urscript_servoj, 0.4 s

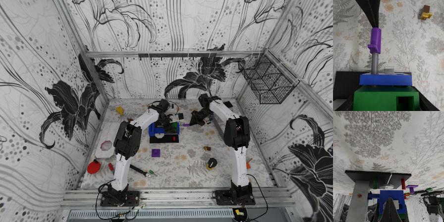R joints 13 131 114 -71 -34 96, 419 -111 95, -10 55 -83, -99 -15 2, 0. L joints -27 124 100 -47 33 55, 394 3 97, 1 -60 -80, -100 -3 0, 66. Camera -129 58 895, 64 0 -77, -1 -100 -1
servoj([0.2320, 2.2933, 1.9893, -1.2380, -0.5881, 1.6769]) # right
rq_move(255) # right
servoj([-0.4785, 2.1597, 1.7476, -0.8257, 0.5810, 0.9514]) # left
rq_move(78) # left

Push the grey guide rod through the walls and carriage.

servoj([0.2956, 2.2916, 1.9918, -1.1874, -0.6020, 1.7237]) # right
servoj([-0.4768, 2.1601, 1.7483, -0.8288, 0.5831, 0.9514]) # left
rq_move(188) # left
